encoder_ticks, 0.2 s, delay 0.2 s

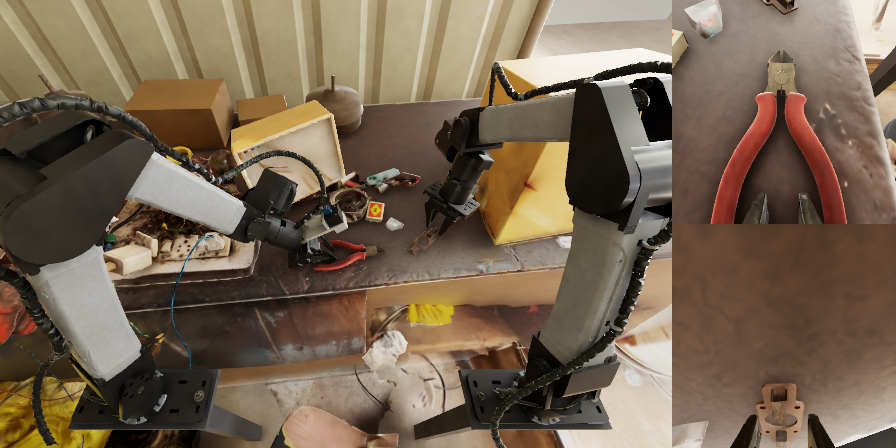R joints 10 117 81 -61 -10 57, 334 -220 27, -15 16 -98, -74 -68 0, 30. L joints -32 108 46 6 37 39, 272 18 13, 6 -75 -66, -99 -11 4, 20. Camera -79 4 557, 62 0 -78, 0 -100 0
2160,3380,2971,1353,1929,2694,30,1679,3275,2569,2118,2468,2492,20

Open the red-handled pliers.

2201,3324,2958,1339,1971,2689,30,1678,3275,2565,2136,2469,2497,20
